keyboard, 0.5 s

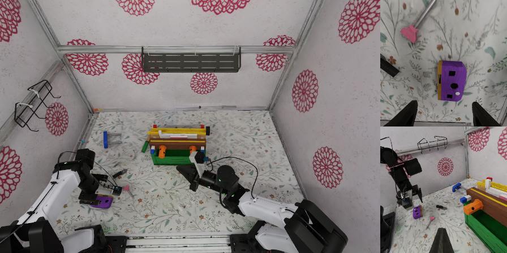R -44 659 340, -91 2 41, 40 20 89, 0. L -387 795 294, -3 100 5, -10 5 -99, 72. Camera 881, -1 77 64, 100 1 0

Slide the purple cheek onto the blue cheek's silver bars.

-
